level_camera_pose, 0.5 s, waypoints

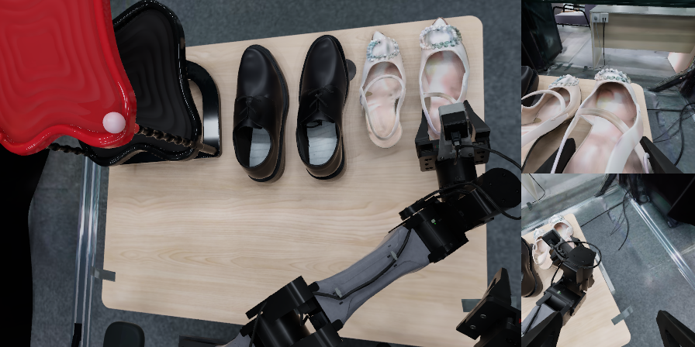R 116 538 -84, 23 76 61, 88 10 -47, 91. L 40 787 176, -10 27 96, 99 -1 10, 60. Camera 867, -34 94 10, 94 34 0
R529634229523576561588510453091 L510697294490527596599499510060

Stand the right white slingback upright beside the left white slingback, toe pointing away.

R529634229524576561588510454092 L509702293490528595599503510020
